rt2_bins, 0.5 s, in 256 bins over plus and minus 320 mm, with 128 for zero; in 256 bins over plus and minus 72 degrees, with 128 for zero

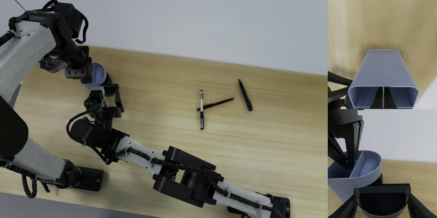R 299 247 69, 97 17 -18, 17 -98 -2, 73. L 345 315 96, -1 0 -100, 98 19 -1, 2. Camera 100 15 701, 25 4 -97, 14 -99 0

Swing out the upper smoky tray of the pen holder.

0 128 128 128 128 128 128 0 128 128 128 128 128 128 255
